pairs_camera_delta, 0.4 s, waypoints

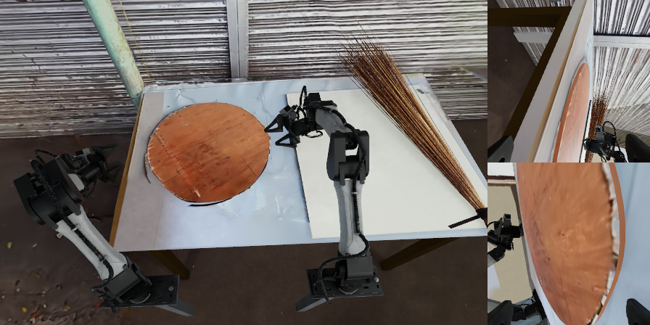R 111 -99 1033, -86 27 43, 50 44 75, 94. L -473 -23 1010, 49 -54 68, 12 -73 -67, 94. Camera 874, -1 -54 -84

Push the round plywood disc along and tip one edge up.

R: position x=-7 y=+12 z=+9 rotation rx=-2.8 ry=-2.9 rz=+0.9 | L: position x=+1 y=+7 z=+7 rotation rx=+1.7 ry=+1.5 rz=+0.4
